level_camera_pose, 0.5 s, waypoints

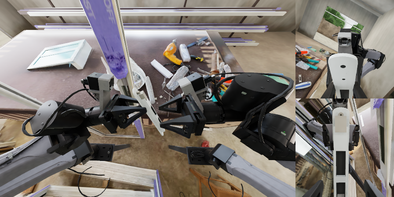R 45 243 71, -99 17 -2, 6 45 89, 64. L -18 212 85, 97 -22 11, -1 -47 -88, 27. Camera 552, -1 89 46, 100 1 0
R511561268401517498506545589064 L495553271597478511499453412027

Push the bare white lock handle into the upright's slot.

R517553274401516497504539592064 L492557273593492535527454416000
